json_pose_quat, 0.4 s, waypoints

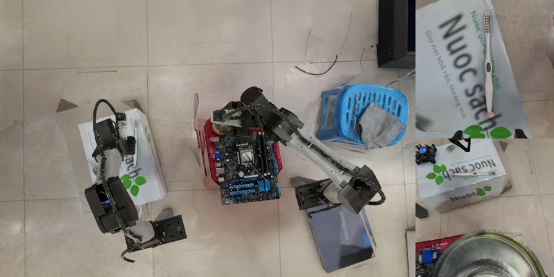R 315 -9 628, 16 68 -71, 96 -26 -3, 63. L 341 349 398, 15 -5 -99, -26 -96 0, 38. Camera 230 64 1794, 4 -1 -100, -24 -97 0
{"right": {"position": [0.315, -0.009, 0.628], "rotation": [0.242, -0.738, -0.557, -0.294], "gripper": 0.063}, "left": {"position": [0.341, 0.349, 0.398], "rotation": [0.013, 0.988, -0.132, 0.079], "gripper": 0.038}}

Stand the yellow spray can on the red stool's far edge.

{"right": {"position": [0.317, -0.008, 0.620], "rotation": [0.243, -0.734, -0.556, -0.303], "gripper": 0.053}, "left": {"position": [0.340, 0.348, 0.398], "rotation": [0.012, 0.988, -0.131, 0.077], "gripper": 0.037}}
